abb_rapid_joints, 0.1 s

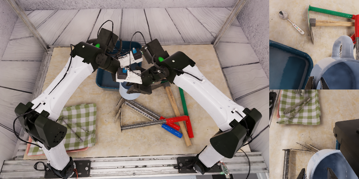R joints 36 102 102 -63 -33 -51, 290 12 244, -1 68 -74, 100 6 4, 31. L joints -29 112 114 -64 28 39, 367 8 234, 13 -62 -77, -97 -23 2, 12. Camera 0 5 796, 46 -2 -89, -3 -100 1
T_ROB_R: MoveAbsJ [35.7,102.3,102.3,-62.9,-33.5,-51.0], vmax, fine, tool0;
T_ROB_R: g_MoveTo 30.5;
T_ROB_L: MoveAbsJ [-29.3,111.8,114.0,-63.8,28.4,39.3], vmax, fine, tool0;
T_ROB_L: g_MoveTo 12.5;

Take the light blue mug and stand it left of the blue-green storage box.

T_ROB_R: MoveAbsJ [36.2,101.7,102.8,-64.3,-31.7,-51.4], vmax, fine, tool0;
T_ROB_R: g_MoveTo 31.6;
T_ROB_L: MoveAbsJ [-29.5,111.8,114.1,-62.2,29.9,39.5], vmax, fine, tool0;
T_ROB_L: g_MoveTo 0.0;
